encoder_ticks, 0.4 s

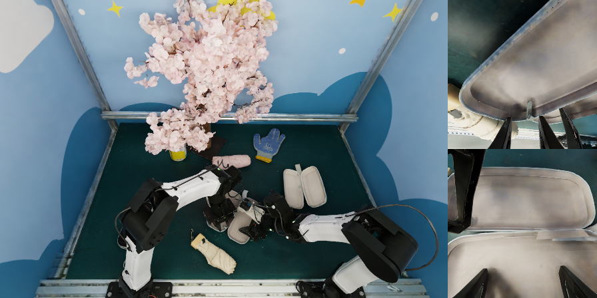R joints 44 90 27 17 -17 -16, 238 -47 18, 32 63 -71, 88 -47 -1, 79. L joints -42 111 79 -62 17 -67, 207 42 49, -28 -16 -95, 43 -90 3, 28. Camera -122 67 891, 63 -3 -78, -1 -100 3
2546,3074,2356,2242,1860,1866,79,1568,3315,2944,1341,2239,1290,28

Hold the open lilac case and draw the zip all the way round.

2547,3088,2345,2200,1872,1867,80,1570,3312,2930,1364,2238,1295,28
